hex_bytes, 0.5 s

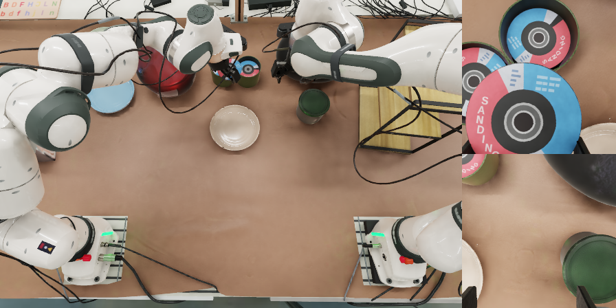R 196 819 546, 0 100 1, 99 0 12, 89. L -36 893 617, 16 98 15, 77 -3 -64, 86. Camera 1038, -2 95 32, 100 2 0

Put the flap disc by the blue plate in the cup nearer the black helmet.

80080080080080080000085D8A98EA7F17FA80B31F
